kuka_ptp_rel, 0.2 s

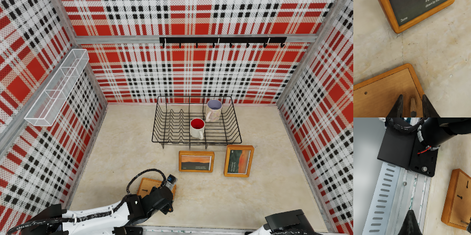R joints 104 102 62 -15 23 -13, -42 129 80, 26 60 -76, 87 19 45, 0. L joints -62 60 19 -12 -18 -22, 163 107 51, 54 -36 -76, -56 -83 0, 27. Camera -91 42 887, 64 4 -77, 4 -100 -2

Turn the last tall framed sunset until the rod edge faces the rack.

R: PTP_REL {A1 -2.21, A2 0.28, A3 0.33, A4 -0.15, A5 -1.91, A6 -1.20}
L: PTP_REL {A1 -2.20, A2 -6.75, A3 3.58, A4 -11.00, A5 -1.12, A6 -1.60}
L: GRIP(28.2)
